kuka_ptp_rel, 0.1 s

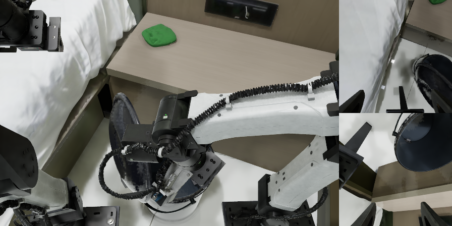R joints 78 82 58 -79 19 -54, 92 -67 123, 27 -28 -92, 73 69 1, 62. L joints 12 77 98 -84 6 12, 275 271 318, 47 -1 -89, -2 -100 0, 94. Camera -196 12 702, 60 -2 -80, -4 -100 0

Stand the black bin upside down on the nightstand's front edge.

R: PTP_REL {A1 -3.22, A2 0.33, A3 0.00, A4 0.16, A5 -0.95, A6 0.68}
R: GRIP(57.3)
